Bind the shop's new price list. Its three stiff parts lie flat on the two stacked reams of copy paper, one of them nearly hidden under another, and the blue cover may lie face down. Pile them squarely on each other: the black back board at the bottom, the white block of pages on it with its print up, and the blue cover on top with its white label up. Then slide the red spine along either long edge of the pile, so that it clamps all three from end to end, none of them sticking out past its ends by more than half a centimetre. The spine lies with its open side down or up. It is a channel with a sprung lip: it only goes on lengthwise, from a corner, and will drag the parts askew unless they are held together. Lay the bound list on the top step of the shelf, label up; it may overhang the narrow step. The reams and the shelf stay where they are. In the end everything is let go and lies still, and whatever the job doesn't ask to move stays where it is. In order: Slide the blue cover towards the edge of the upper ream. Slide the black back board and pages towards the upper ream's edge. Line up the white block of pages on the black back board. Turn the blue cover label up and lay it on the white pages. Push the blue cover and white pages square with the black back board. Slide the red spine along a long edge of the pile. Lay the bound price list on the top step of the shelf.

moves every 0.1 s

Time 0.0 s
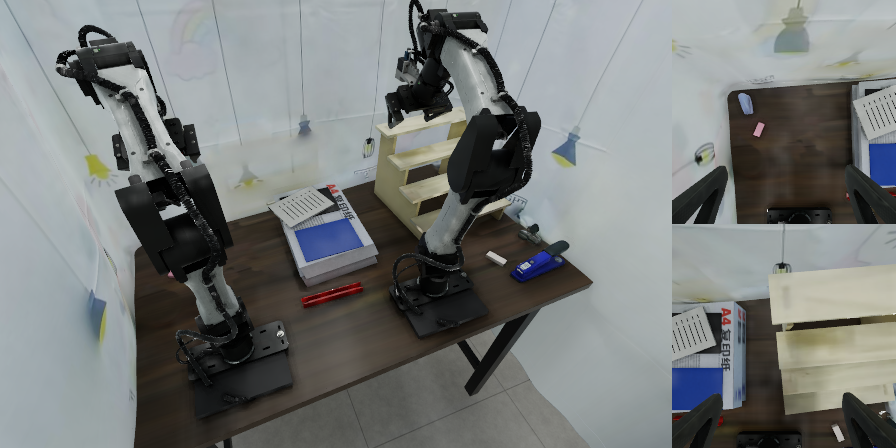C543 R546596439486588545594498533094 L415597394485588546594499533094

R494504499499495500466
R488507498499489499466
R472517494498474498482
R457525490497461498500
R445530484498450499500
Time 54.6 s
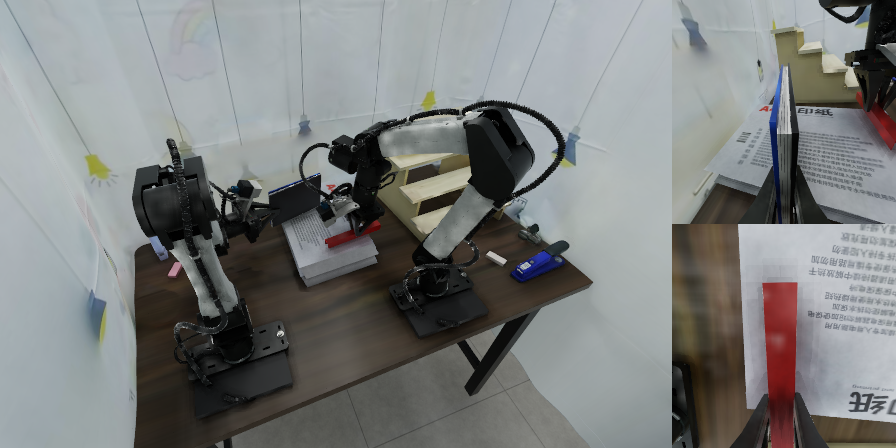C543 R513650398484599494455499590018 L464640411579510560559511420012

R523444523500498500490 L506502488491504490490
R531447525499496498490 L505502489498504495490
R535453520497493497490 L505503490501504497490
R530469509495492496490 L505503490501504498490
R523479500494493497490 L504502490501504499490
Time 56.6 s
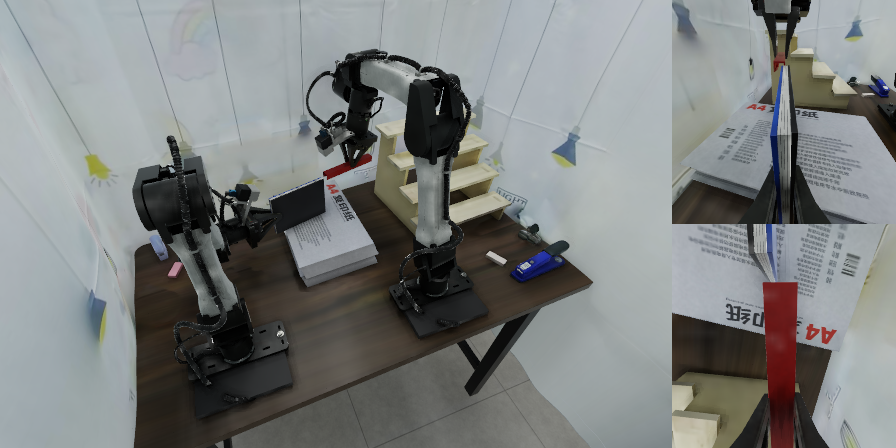C543 R510627441485599495444496582018 L465641407582507557557499418012

R504496495497500499490
R504496495496500499490
R504496495496500499490
R504497496497500500490
R502498496
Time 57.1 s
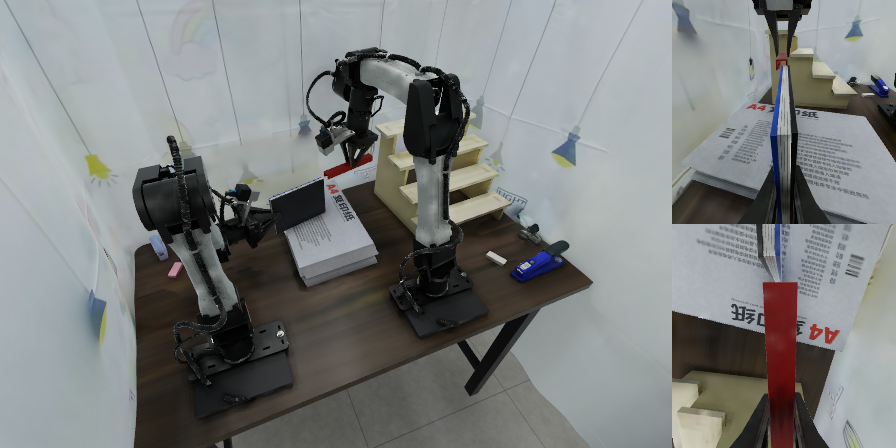C543 R511626440486599493443498582018 L465641407582507557557499418012

R501499497
hold
hold
hold
hold
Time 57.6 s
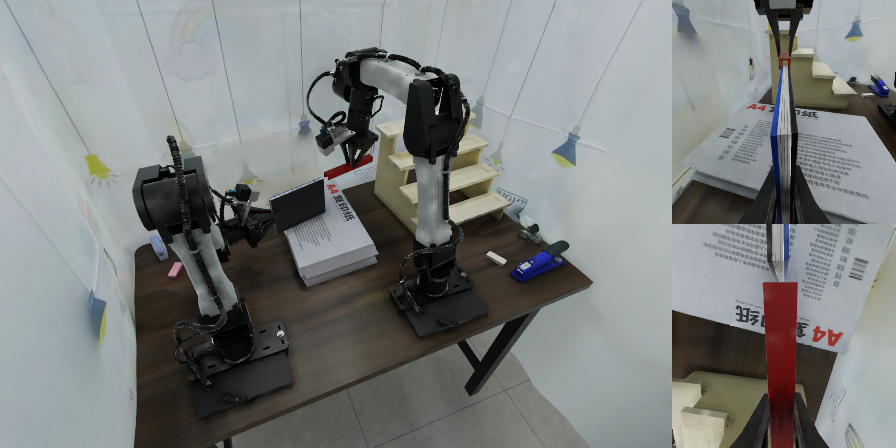C543 R511626439486599491443499582018 L465641407582507557557499418012

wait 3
R500500501
R499500500
R498500498500501499490
R497500496
R497500495
R497500495
R498500496
R498500496
R498500496
R498500496
R498500496
R498500496
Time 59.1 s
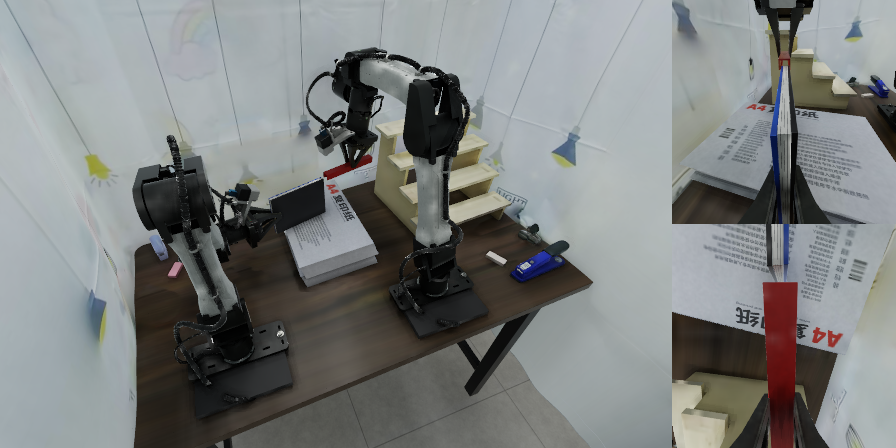C543 R510626438486599491443500582018 L465641407582507556557498418012

R499500497
hold
hold
R501499500
R501498500
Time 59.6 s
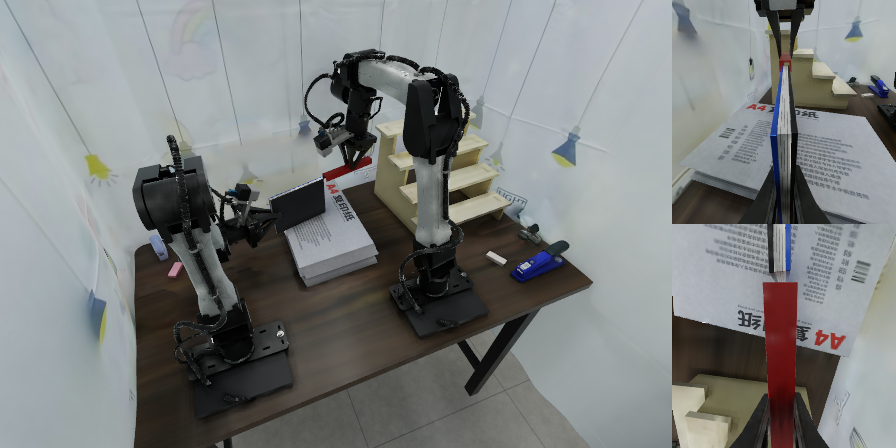C543 R510627437486599490444501583018 L465641407582507556557498418012

R501498501
R501498501
hold
hold
hold
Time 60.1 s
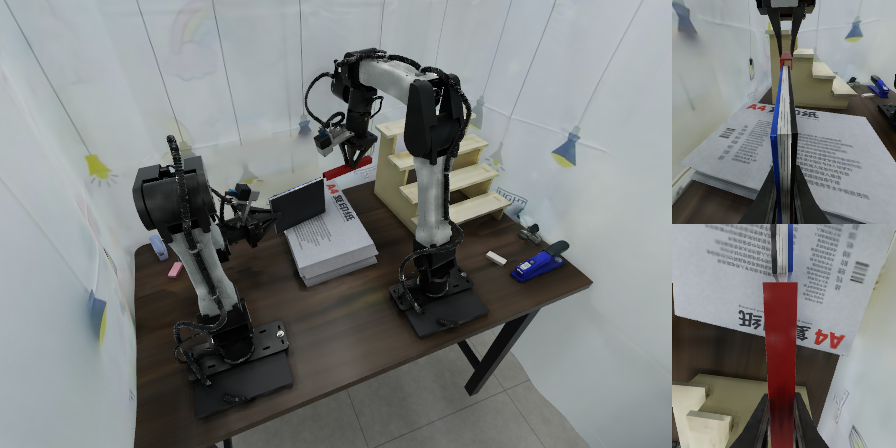C543 R510626437486599491444500583018 L465641407582507556557498418012

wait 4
R500501501
R499500501
R497500500
R495500500
R492500498
R491500497500501501490
R490501496
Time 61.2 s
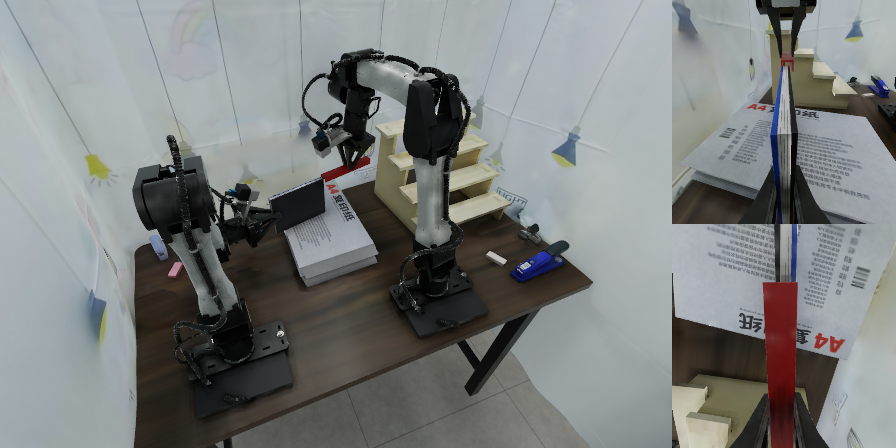C543 R509626436487599491443500582018 L465641407582507557557499418012

R489501495499502501490
R488501493
R487500493498502501490
R485500491497501502490
R486501490497501502490
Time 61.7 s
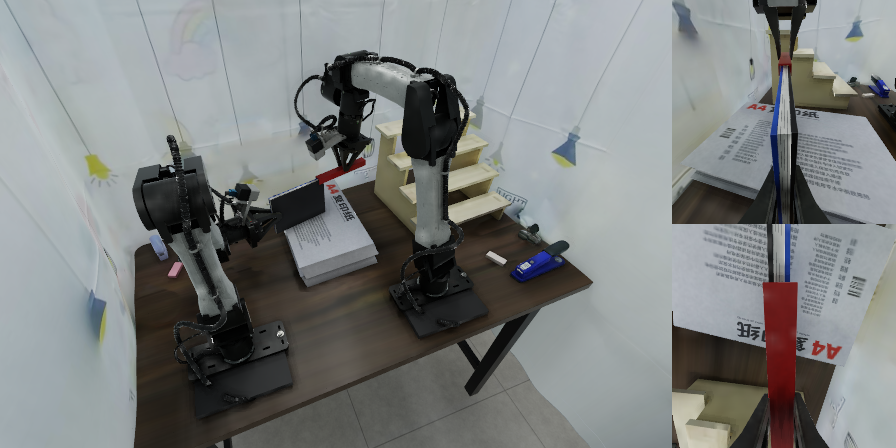C543 R505627435487599492443500582018 L465641407582507557557499418012

R489501491497501502490
R490501493497501502490
R492501494497501502490
R493500494497501502490
R494500495497501502490
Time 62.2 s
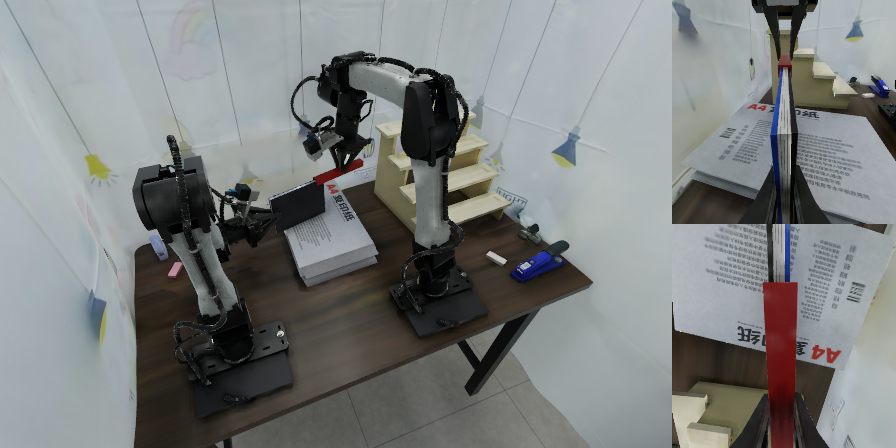C543 R504627434487599492443500582018 L465641407582507557557499418012

R494500495497501502490
R495500495497501502490
R495500495497501502490
R495500496497501502490
R495500496497501502490
R496500496497501501490
R497500497
